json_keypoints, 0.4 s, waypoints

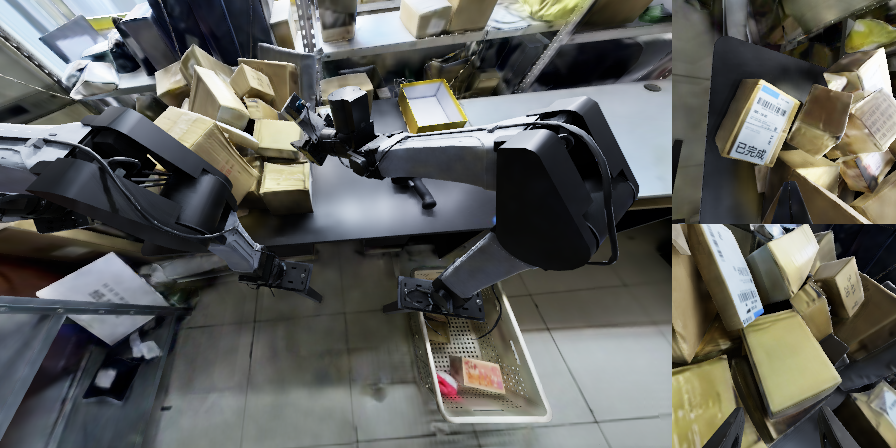R 315 177 224, 43 87 -26, 89 -35 29, 50. L 48 541 254, 39 44 -81, 79 29 54, 0. Camera -86 -6 551, 44 13 -89, 15 -99 -7
{"right": {"points": [263.3, 73.1, 255.3, 283.7, 189.4, 214.1, 346.2, 164.5, 234.7]}, "left": {"points": [0.9, 487.5, 351.2, 55.4, 543.5, 259.5, 39.6, 537.6, 248.7]}}

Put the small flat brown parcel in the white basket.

{"right": {"points": [248.3, 134.7, 221.7, 263.6, 257.8, 205.3, 322.9, 234.2, 235.2]}, "left": {"points": [14.4, 510.8, 252.0, 81.8, 535.4, 155.3, 65.9, 529.4, 144.8]}}
